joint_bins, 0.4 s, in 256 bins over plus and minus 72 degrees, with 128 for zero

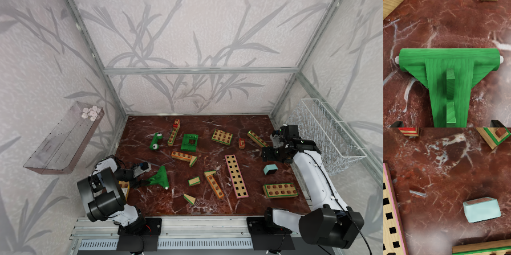R joints -7 71 67 -65 0 -1, 268 -338 190, 36 -4 -93, -10 -100 0, 84. L joints 31 89 45 -60 45 109, 220 298 73, 21 -69 -69, -96 -29 0, 66. Camera -116 56 886, 64 0 -77, -1 -100 -1

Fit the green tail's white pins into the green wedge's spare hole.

128 128 128 128 128 128 227 127 128 127 128 128 127 184
